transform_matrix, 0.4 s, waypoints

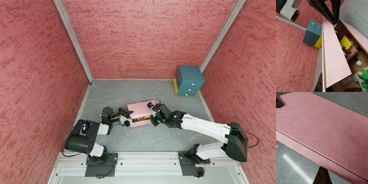R 238 -26 144, 48 39 -78, 65 -76 2, 0. L 274 114 146, 40 -91 -11, -43 -9 -90, 2. Camera -130 85 869, 64 -2 -77, -1 -100 2
right matrix: 0.588 0.651 0.480 0.238 0.519 -0.759 0.394 -0.026 0.621 0.017 -0.784 0.144; gripper: 0.000
left matrix: -0.805 -0.434 0.404 0.274 -0.410 -0.086 -0.908 0.114 0.429 -0.897 -0.108 0.146; gripper: 0.002

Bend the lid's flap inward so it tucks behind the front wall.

right matrix: 0.547 0.661 0.514 0.248 0.492 -0.750 0.442 -0.015 0.677 0.011 -0.735 0.157
left matrix: -0.805 -0.435 0.403 0.274 -0.409 -0.087 -0.909 0.114 0.430 -0.896 -0.108 0.147; gripper: 0.000
